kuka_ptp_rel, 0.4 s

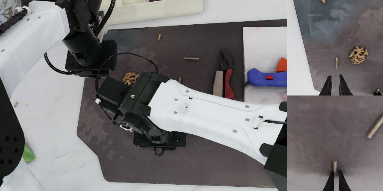R joints 64 136 112 -66 0 65, 201 107 16, 1 1 -100, -1 -100 -1, 11. L joints -8 108 80 -62 0 -9, 344 253 67, 1 -1 -100, 0 -100 1, 13. Camera 10 11 719, 39 20 -90, 7 -98 -18

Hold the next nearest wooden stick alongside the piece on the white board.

R: PTP_REL {A1 -0.02, A2 -0.23, A3 -0.32, A4 -0.26, A5 0.23, A6 0.13}
R: GRIP(2.9)
L: PTP_REL {A1 0.08, A2 0.26, A3 0.00, A4 -0.02, A5 0.19, A6 0.08}
L: GRIP(12.4)
